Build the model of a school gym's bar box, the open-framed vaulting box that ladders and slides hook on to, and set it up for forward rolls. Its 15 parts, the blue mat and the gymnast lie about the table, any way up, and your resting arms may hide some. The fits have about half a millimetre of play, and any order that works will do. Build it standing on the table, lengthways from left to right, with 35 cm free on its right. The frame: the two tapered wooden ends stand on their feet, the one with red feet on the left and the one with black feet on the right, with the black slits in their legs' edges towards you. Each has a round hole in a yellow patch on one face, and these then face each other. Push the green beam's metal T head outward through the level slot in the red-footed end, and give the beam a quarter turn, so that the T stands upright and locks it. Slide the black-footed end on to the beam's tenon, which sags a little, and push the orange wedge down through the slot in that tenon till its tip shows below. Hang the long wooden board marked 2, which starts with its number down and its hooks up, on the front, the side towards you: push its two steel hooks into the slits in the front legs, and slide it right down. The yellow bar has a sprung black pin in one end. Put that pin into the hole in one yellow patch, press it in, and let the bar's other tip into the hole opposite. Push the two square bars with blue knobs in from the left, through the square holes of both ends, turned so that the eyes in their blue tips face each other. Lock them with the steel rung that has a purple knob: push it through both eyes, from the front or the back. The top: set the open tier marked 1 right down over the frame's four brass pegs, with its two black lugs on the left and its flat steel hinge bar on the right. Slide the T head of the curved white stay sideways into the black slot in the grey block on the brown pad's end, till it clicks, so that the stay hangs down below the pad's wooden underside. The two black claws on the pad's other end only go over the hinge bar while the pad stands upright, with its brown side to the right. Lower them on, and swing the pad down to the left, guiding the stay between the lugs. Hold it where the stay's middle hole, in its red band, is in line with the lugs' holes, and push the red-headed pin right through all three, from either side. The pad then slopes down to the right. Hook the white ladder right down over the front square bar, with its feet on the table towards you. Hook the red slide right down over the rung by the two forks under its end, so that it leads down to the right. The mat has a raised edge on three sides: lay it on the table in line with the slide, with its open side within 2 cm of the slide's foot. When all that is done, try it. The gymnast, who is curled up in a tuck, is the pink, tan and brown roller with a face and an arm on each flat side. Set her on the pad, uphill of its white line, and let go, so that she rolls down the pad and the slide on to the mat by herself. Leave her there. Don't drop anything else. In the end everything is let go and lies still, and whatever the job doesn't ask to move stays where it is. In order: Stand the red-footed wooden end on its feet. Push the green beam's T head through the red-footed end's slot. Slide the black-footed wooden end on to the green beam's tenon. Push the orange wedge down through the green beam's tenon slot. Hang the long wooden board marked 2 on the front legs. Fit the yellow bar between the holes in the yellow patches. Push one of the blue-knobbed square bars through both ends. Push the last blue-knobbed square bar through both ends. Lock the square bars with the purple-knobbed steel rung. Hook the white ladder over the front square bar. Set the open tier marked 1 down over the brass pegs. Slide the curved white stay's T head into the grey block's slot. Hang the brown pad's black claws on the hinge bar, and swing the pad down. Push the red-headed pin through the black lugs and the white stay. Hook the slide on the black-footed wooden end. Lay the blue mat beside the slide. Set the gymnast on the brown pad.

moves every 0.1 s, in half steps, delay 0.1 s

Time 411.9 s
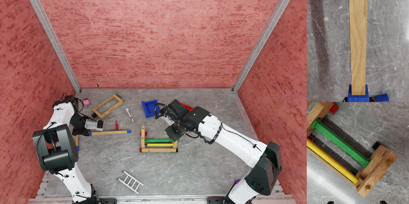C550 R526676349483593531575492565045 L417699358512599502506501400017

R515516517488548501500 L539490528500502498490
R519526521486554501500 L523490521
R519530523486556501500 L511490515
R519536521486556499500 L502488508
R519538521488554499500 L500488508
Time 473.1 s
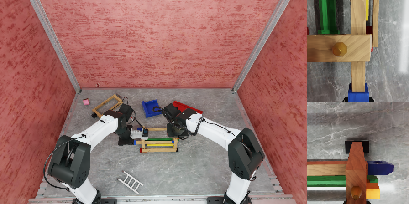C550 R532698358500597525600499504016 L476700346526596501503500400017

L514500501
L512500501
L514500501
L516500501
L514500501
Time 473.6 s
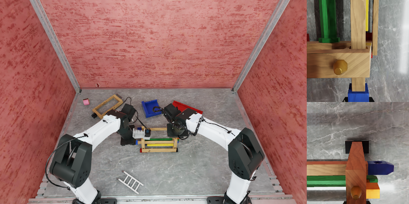C550 R532698358500597525600499504016 L479700346526596501503500400017

L514500501
L514500501
L512500501
L514502501
L516500501
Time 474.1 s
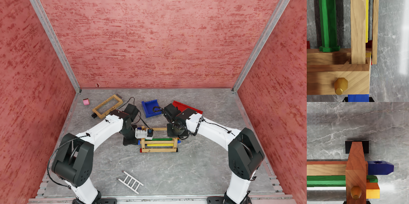C550 R532698358500597525600499504016 L482700346526597501503500400017

L514500501
L508500500
hold
hold
hold
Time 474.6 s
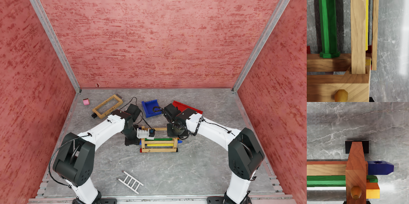C550 R532698358500597525600499504016 L483700346526596501503500400017

R498496500502500500528 L500502502500496500520
R498492502502500502528 L500502502500496500520
R498488502504500502522 L500502502500498500517
R498480504
R498480502 L496502496
R498480502 L496502494
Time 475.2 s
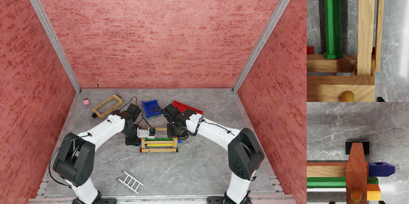C550 R532698359500597526600499504042 L484700347527596502505501400035

R498476500 L494496494
R498472500 L492490494
R498458496 L488474493
R498446492 L483462489
R503428488 L485446489496504498500
R509412486504504504500 L487432487496504494500
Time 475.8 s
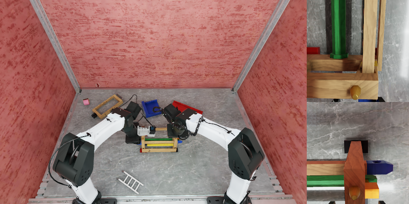C550 R532698358500597525600499504042 L484697348527596503505502400035

R537408490504510504500 L506422492499506484500
R563408491502516504500 L526414495499510474500
R556426493502514504500 L525434489499510476500
R566440494500518504500 L531450490497510474500
R571452492498518504500 L537464490496512472500
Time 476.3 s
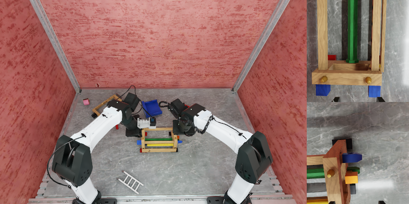C550 R540689358502597525600498498042 L488684352537593505504504400035

R585456489496522504500 L546460499496512466500
R569462486496518504500 L538468500498512472500
R565468476494516504500 L542482506496512472500
R566472470494516506500 L546494509496514470500
R580472466492520506500 L553496515496514466500
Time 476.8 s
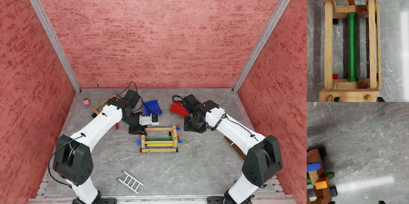C550 R554686359506597523599498485042 L495679353550586502501502400035

R566470472496516506500 L543492512498512470500
R560470467496516506500 L543492514500514468500
R562476459494516506500 L547494515500514466500
R575478454492520508500 L553500517498516462500
R560476461494516506500 L541500514500514470500
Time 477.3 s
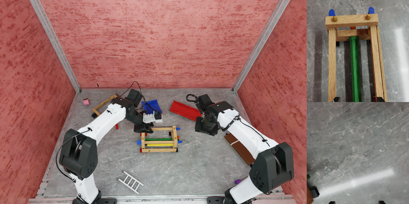C550 R569685356508598519596497471042 L503680356563577498497500400035

R554478457494516508500 L537498512500514470500
R555482451494518508500 L538494510500514468500
R565486441492522508500 L541494512500516464500
R553482451494518508500 L532496510500514470500
R545482446494518508500 L526494505501512474500
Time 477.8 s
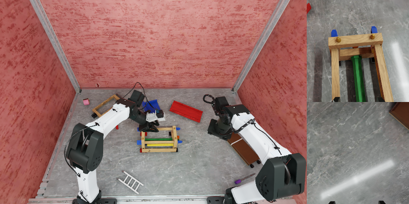C550 R582685351510599514591497458042 L510683358573568493492498400035

R545488440493520510500 L520488503503510478500
R556492427491524510500 L518488503503510478500
R539488440493518510500 L514494501501510482500
R531490440493518510500 L508498498499508486500
R532496434493522510500 L504496496501506490500
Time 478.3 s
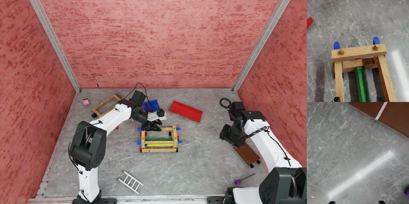C550 R595685341510599509582498442042 L514683360579561490488499401035

R540500420491526512500 L502492496501506490500
R539502412493530512500 L500490496500506492500
R531504412493530514500 L500492494500506492500
R521506417493528514500 L500492496500506492500
R513510417493528516500 L498494494500506492500
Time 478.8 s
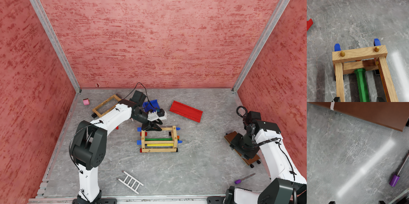C550 R606688328507600504568498426042 L514683360580560490488499401035

R507512416493528516500 L498494494500506492500
R500512422493526516500 L498496494500506492500
R494510432495524514500 L498496494500504494500
R487510443495520514500 L498496494500504494500
R485508451497516512500 L498496494500504494500
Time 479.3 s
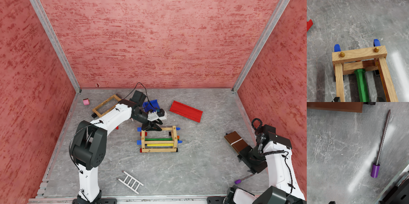C550 R610693315503600500552498415042 L514683360580559490488499401035

R482504459497514512500 L498496494500504494500
R484500465499510512500 L498496494498504494500
R483496473499506510500 L498498494498504494500
R481496477499506510500 L498498494498504494500
R479496477499506510500 L496498494500504496500
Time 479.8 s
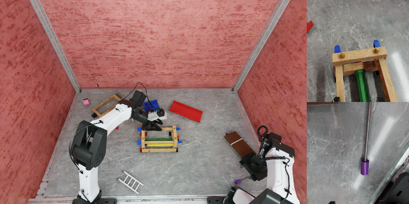C550 R611696309500600498543498410042 L514683360580559490487500401035

R479498475497508510500 L496498494500504496500
R479498473497508510500 L496498496
R479496477499506510500 L496498496
R479494481499504510500 L496498496
R481492487500502508500 L496498496
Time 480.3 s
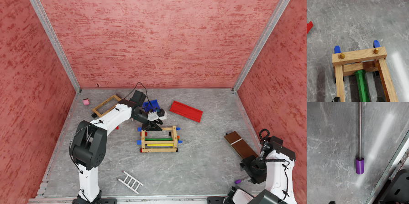C550 R611697306498600498538498408042 L514683360580559489487500401035

R480490491500500508500 L496498494
R480490491500500508500 L496500494
R480490491500500508500 L498500494
R480490491500500508500 L498502494
R480490491500500508500 L498502494
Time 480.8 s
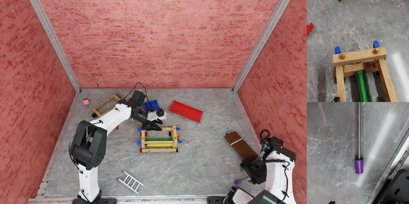C550 R610697306498600498538499408042 L514682360581558489486501401035

R484492491500500506500 L498502494
R488492495 L498502494
R494494498 L498502494
R498496500 L498504496
R500496502 L498504496
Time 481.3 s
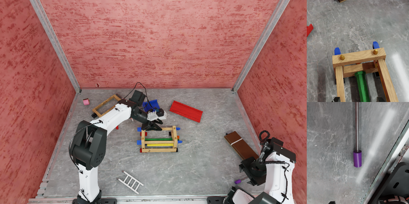C550 R608697304495600497538499408042 L514682360581557489486501401035

R500496502 L498504496
R500496502 L498504496
R500496502 L498504496
R500496502 L498504496
R502496502 L498504498
R502496502
R502496502
R500496502
R500496502
R500496502
R500496502
R502496502
R502496502
R502520500502502500483
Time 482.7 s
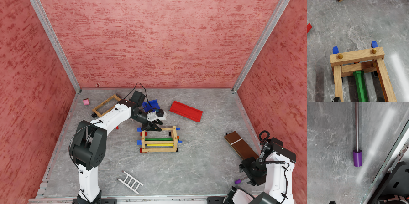C550 R608697304495600497538499408042 L514682360581557488486500401035

R502540500500502502483
R502544502500502500491
R506542506
R509538513
R509538511
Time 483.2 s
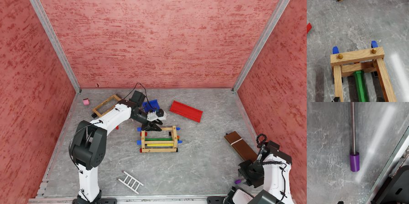C550 R607703303494600495538498407026 L514682360581557488486500401035

R509532511
R509528511
R507524510
R506522508
R506520508
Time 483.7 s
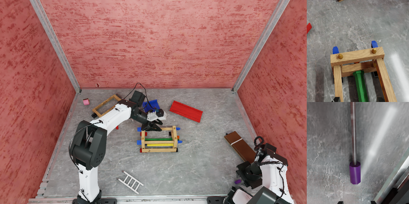C550 R608708303494600496538498407026 L514682360581557488486500401035

R506522506
R504522506
R504516506
R504510506
R506506506
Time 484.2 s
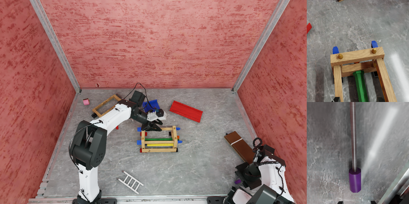C550 R608711303495600496538499407026 L514682360581557488486500401035

R504506504
R502506504
R502506502
R502506502
R502506502
R502506502
R502506502
R502506502
R502504502
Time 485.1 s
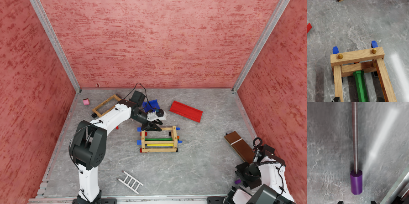C550 R608711303495600497538499407026 L514682360581557488486500401035

hold
hold
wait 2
R500504500
R500506500
R500508498
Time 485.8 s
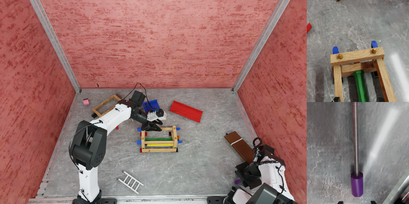C550 R608712304495600497537499407026 L514682360581557488486500401035

R502508500
R502512500
R500514502
R500516500
R500516502
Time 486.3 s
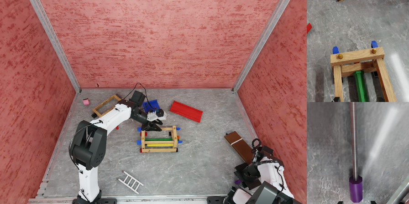C550 R608714303495600496537499407026 L514682360581557488486500401035

R502516502
R502516504
R502516504
R502516504
R502512504
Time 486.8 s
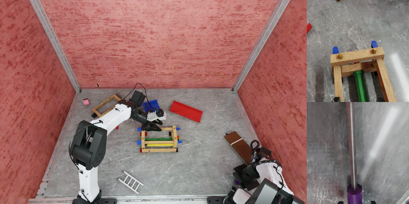C550 R608718303494600496537498407026 L514682360581557488486500401035

R502506504
R502502504
hold
hold
hold
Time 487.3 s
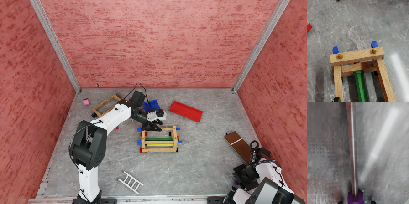C550 R608719303495600497537499407026 L514682360581557488486500401035

hold
R500500500500500502474
R500500500500500502474
R500500500500500500487
R500498500500500500487
R500498500500500500487
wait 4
R500490500 L504494500496496504511
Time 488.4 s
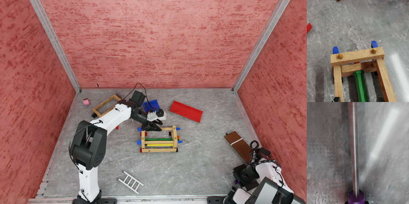C550 R608719303495600497537499407013 L514682360581557488486500401035

R500482500 L508490500492494508511
R502464504 L514482503483486515506
R503446510502498500490 L520474507479478523500
R504430532510494499490 L524474505474470529500
R499424546514488499490 L522480501470466534500
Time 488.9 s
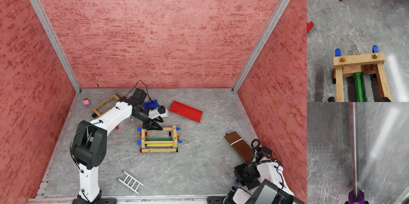C550 R609714304495600498537499407013 L516679360579560489491493401045

R494442538510488501490 L512494501476470531500
R485448545514486503490 L508500504478470531500
R479450553516482505490 L504504504478470531500
R476448565520480505490 L508498504480470529500
R470446574524476507490 L510496503480468529500
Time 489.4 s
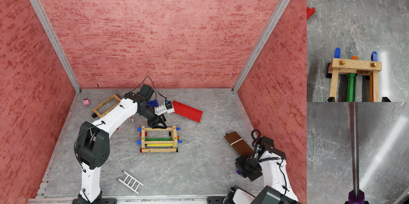C550 R607704313495600506546508412013 L520676360572569490508478403045

R460452574526474509490 L510496501480464529500
R458460564524476509490 L508498504484466527500
R447462561523474511490 L506500504484464529500
R438464563525472513490 L506500504484460531500
R447466559525476511490 L504500504488464527500
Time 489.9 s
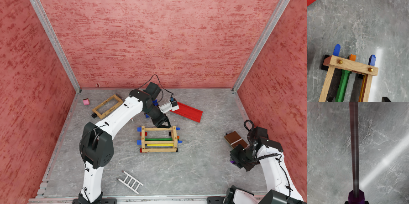C550 R599698324487598515560520422013 L522674360563577493527469409045

R441468557527474514490 L504502502488462527500
R431470554529470516490 L504504504488458529500
R439472549525474515490 L504504508491464526500
R432474542527472518490 L504506506492462528500
R424478536527470520490 L500508504492458530500
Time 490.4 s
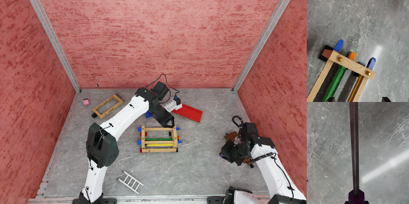C550 R587696330475595521570533437013 L525674359553584496548466419045

R430480530525474517490 L500506504495462526500
R425486520523472521490 L500506504497460526500
R419488512523470523490 L500508506497456526500
R429488510521472521490 L498506508499460522500
R424488504521470523490 L500508506501458524500
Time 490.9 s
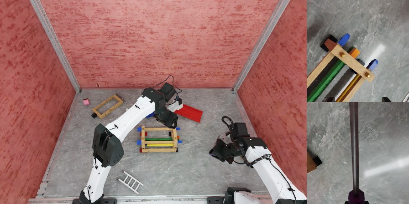C550 R573696331461590522576545453013 L527675358543591500567469433045

R420488500523468527490 L498510506501454526500
R428488498521472525490 L500508508503460522500
R426490492519472527490 L500512506503458522500
R421488488520468529490 L496514506505452524500
R431488488519472527490 L497510510507458520500
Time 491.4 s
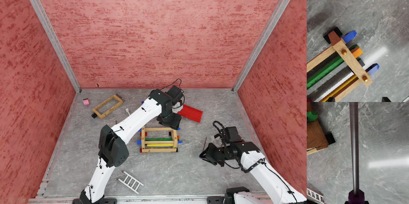C550 R562697327449584519577554467013 L529677357533594504581474447045

R431488480518470531490 L498514508509456523500
R429486476518470535490 L498514508511452523500
R437486481516472531490 L495512510511460521500
R441482479514472533490 L496514508513460521500
R445478483516474533490 L493514510513460519500
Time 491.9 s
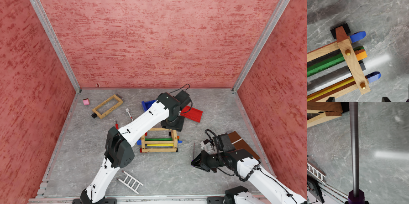C550 R550700319434575509573566483013 L531681356521597510593483469045

R447480477514474533490 L493512512515460519500
R457478484515478527490 L493508512515468517500
R460472490515482527490 L493506512515470515500
R464472492515484527490 L491506512515472515500
R466474490513484527490 L491506512515472513500
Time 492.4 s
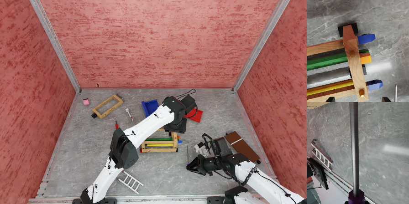C550 R544701314425566502566575492013 L532684355512598515598490485045

R470474490511484527490 L493506510515476513500
R470474492511484525490 L493506510515478513500
R474474497511486523490 L491504510515482513500
R474476495511486523490 L491506510515480513500
R474474493511486525490 L491506510515478513500
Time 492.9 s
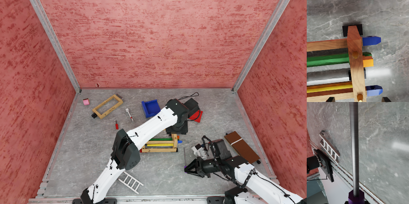C550 R541700311419559499559580496013 L532686355507598518600494495045

R478478493511488521490 L491504512515482513500
R482478499509490519490 L491502512513486513500
R484476503511492515490 L491496512513490511500
R486478505509492513490 L489492511514492509500
R488480503509494511490 L489492509512494509500
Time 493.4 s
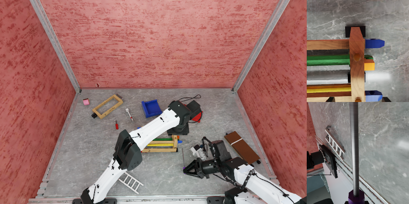C550 R540700310416555497555583497013 L533688355503598520600496501045

R488480503509494511490 L489492509512496509500
R488480503509494511490 L489492509512496509500
R488480503509494511490 L489492509512496509500
R488480503509494511490 L489492509512496509500
R488480503509494511490 L489492509512496509500
R488480503509494511490 L489492509512496509500
R488480503509494511490 L492492508512496509500
R490482503510494509490 L494494508510498507500
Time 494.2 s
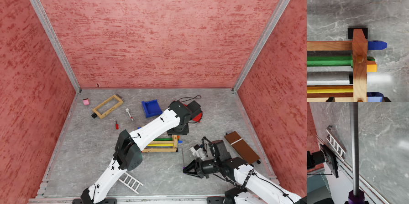C550 R539699310416554496554584498013 L532687356501597522600498503045

R494486504508496506490 L496496506506498502500
R496492502506498504490 L496498506
R498494502 L496498504
R498496502 L496498506
L496498504
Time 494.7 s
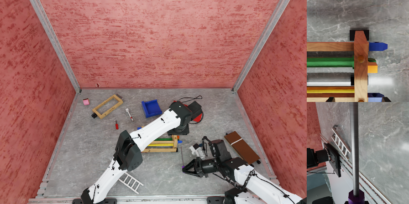C550 R538697310414551497551586501013 L532687356500597524600499503045

L496498504
L496498506
L496498504
L496498506
L496498504
L496498506
L496498504
L496498504
R500502504 L498504504
R502506508 L500510504
R501506510 L500514504
R501510514 L502514504
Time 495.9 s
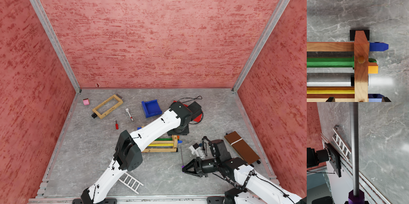C550 R538697311414551496551586502013 L532688356499597524600500503045

R501508516 L504512504
R501506520 L506508504
R501504522 L506510506
R501504524 L504510508
R501502524 L502510508
